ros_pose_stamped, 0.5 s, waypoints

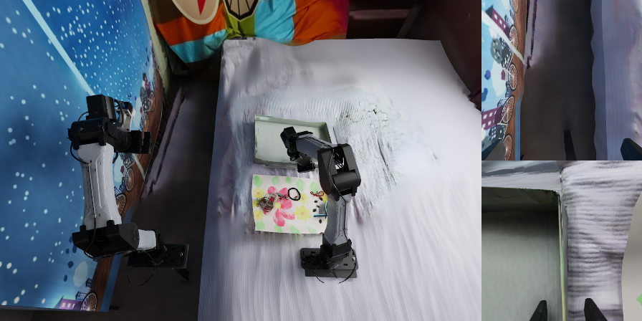R 379 -292 23, 14 -55 -82, -99 -1 -16, 32. L 275 351 311, 49 -1 -87, -1 -100 0, 95. Camera -196 5 981, 53 1 -85, 2 -100 0
right_pose: {position: {x: 0.3788, y: -0.2918, z: 0.0229}, orientation: {x: 0.663, y: -0.686, z: 0.259, w: 0.151}}
right_gripper: {position: 0.0323}
left_pose: {position: {x: 0.2754, y: 0.3513, z: 0.3106}, orientation: {x: 0.968, y: -0.004, z: 0.251, w: 0.002}}
left_gripper: {position: 0.0946}

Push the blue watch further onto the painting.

right_pose: {position: {x: 0.3670, y: -0.2978, z: 0.0612}, orientation: {x: 0.667, y: -0.681, z: 0.252, w: 0.168}}
right_gripper: {position: 0.0330}
